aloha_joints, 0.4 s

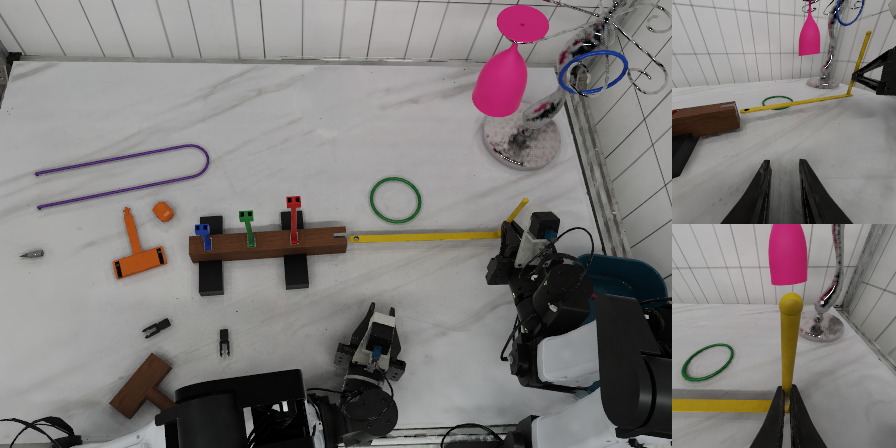R joints -10 97 9 74 -11 -2, 353 -331 83, 97 3 -24, 3 -100 -1, 8. L joints -80 138 55 72 -63 -10, 225 -119 39, 95 -29 -8, -29 -96 1, 27. Camera 0 11 849, 42 -7 -90, -3 -100 6
[-1.399, 2.406, 0.964, 1.250, -1.096, -0.182, 0.29, -0.174, 1.695, 0.157, 1.289, -0.188, -0.037, 0.08]

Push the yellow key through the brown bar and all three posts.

[-1.399, 2.406, 0.964, 1.250, -1.096, -0.182, 0.29, -0.172, 1.710, 0.181, 1.292, -0.200, -0.039, 0.00]
